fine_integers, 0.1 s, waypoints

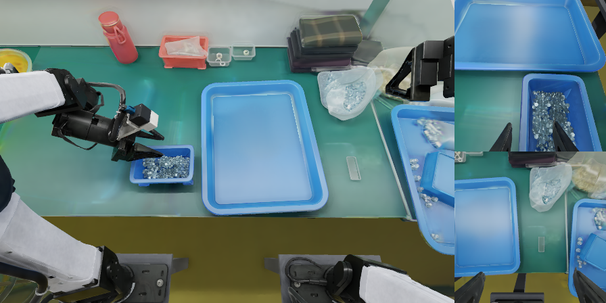R 272 -279 307, 45 0 -89, -1 -100 0, 92. L 289 169 77, 0 -79 -61, -100 -4 6, 41. Camera 59 3 557, 41 0 -91, 1 -100 0
27245,-27887,30688,30548,-120,7217,9180,28947,16922,7653,17220,-15998,7886,4093

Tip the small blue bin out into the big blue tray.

27247,-27887,30690,30547,-120,7220,9180,30045,16531,8568,16808,-16215,8536,4044
